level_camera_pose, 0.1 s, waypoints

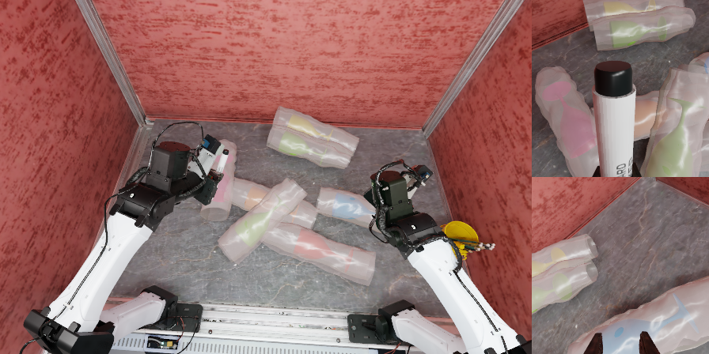R 323 694 404, 32 56 76, 73 37 -57, 25. L -122 649 414, 44 64 63, 82 1 -58, 16. Camera 941, 0 85 53, 100 0 0
R581674351532556576573537443025 L469662354544564563582501442016

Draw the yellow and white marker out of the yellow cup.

R603686341564561546524540412024 L435676345519592534592496461000
